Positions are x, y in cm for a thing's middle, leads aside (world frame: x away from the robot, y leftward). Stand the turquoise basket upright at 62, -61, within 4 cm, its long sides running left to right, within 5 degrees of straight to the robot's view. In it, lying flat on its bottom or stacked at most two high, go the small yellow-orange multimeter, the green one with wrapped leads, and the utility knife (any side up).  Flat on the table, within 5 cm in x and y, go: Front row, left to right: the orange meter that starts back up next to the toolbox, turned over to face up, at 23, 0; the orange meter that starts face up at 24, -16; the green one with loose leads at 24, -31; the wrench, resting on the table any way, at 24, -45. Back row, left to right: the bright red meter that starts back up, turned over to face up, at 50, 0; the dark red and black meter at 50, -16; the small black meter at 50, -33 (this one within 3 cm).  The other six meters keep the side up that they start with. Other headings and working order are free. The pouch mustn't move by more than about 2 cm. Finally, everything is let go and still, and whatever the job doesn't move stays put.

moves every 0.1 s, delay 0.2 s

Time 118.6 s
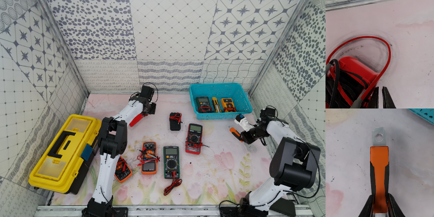C551 R610705366482594529584499555021 L483710418511586550598498481008

R461475475501486500490 L489506486495498503500
R462477474501486500490 L488500483495498503500
R461480474500485501490 L487488480496499503500
R460483473500485501490 L486478480498499503500
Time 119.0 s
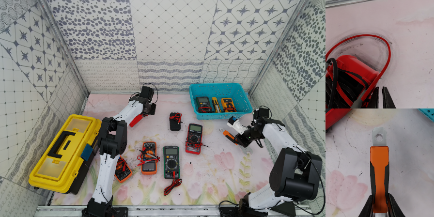C551 R598699359478594526575499566021 L483711416511587548598498481008

R461485473500486501490 L486473480499499503500
R460487472500486501490 L485476478501501502500
R460489472500486501490 L484483476502503502500
R461491473500486501490 L482489476502504502500
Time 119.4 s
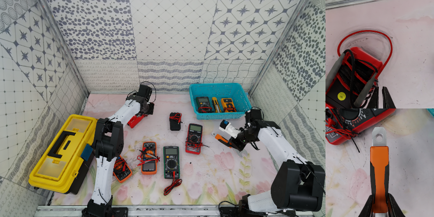C551 R586695352474594522564499577021 L480702412511586549598498481008

R461497473500486501490 L480491480506507500500
R462501473500487501490 L478491483509509498500
R466504476500489501490 L480492484510510498500
R468510480501491501490 L480491487513513496540
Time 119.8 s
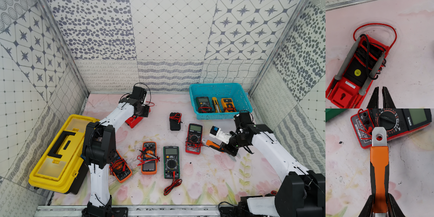C551 R573695344470594517549500587021 L472699402512586550597500478008

R470515484502492501490 L480492487515515495540
R474516489503494501490 L482495487514515495540
R478521494504495501490 L483495489515515495540
R481525498506497501490 L486496491516516495537
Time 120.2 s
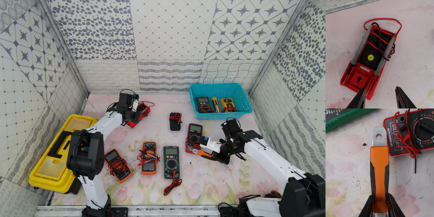C551 R563702335469595509537504593021 L462697396520580557595499469056

R486520502506498501490 L492497493513514496518
R489520505505499501490 L496500497511513496500
R490520509505500501490 L499503500511512496500
R493523508504500500490 L502509500508510496500
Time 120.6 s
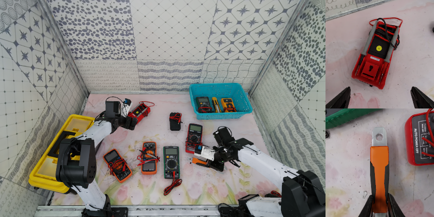C551 R559709331468594508533503594021 L456697393529572563591499460092

R496522504 L503513502506507497500
R499516504502501499490 L507509505504506498500
R501512503 L508512505502505498500
R502511500500502498529 L507515502499504499500
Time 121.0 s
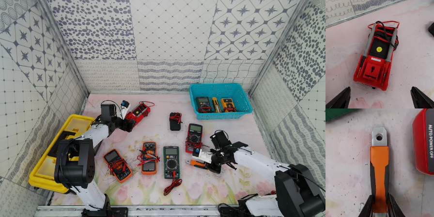C551 R558716332467594510532501595022 L455697393534566567589500454092

R502511500500502498529 L506517500498503499500
R502511499499502498524 L505516499498502499500
R503508498499501497500 L505515499498502499500
R503505499 L505516498497502499500
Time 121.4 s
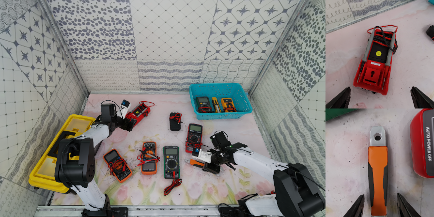C551 R557717332467594511532501595049 L456697394535565568588501453092

R503505498499501497500 L505517497496502499500
R503505497499501497500 L505518497496502499500
R503505497499501498500 L505518497496502499500
R503505497 L505517497496502499500
R503505497498501498500 L505517497496502499500
R503501496498501498500 L505518497496502499500
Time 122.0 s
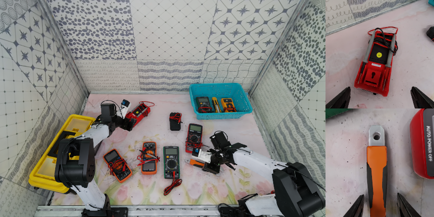C551 R557717333467594511532500595049 L456697394535564568588502453092

R503497496498501498500 L505518497496502499500
R505486496498501498500 L505518497496502499500
R506475497499501498500 L505517497496502499500
R507461501500502498500 L505518497496502499500
R509455501500503498500 L504515497497502499500
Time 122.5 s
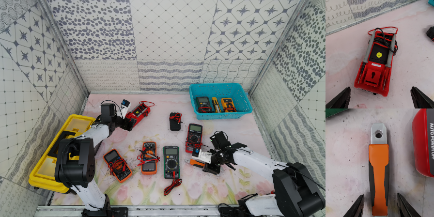C551 R558715332468594510532501595049 L456697395536564568588501453092

R511464498498503498500 L504512497
R516466496496504497500 L504511497
R518466496495505497500 L504511497
R517465498496504498500 L504511497
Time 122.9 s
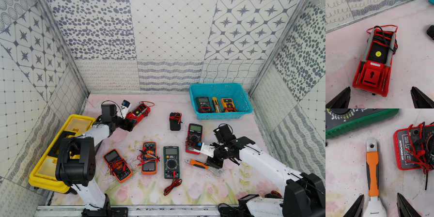C551 R559702335467593514535499594049 L456698394536565567588501452092

R517461499498505499500 L503511497
R517462498497505499500 L503511497
R515465497497504499500 L503511497
R513468497497503500540 L503511497
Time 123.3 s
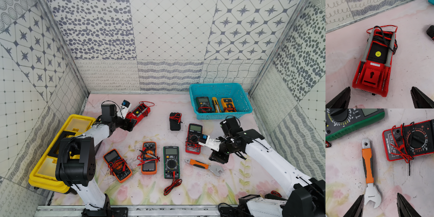C551 R564691338468594516541499591049 L456698394536565567588501452092

R511474495496503500540 L503511497
R510478495496502500525 L503511497
R507486494496501500505 L502508498
R506490494496501500500 L501503499
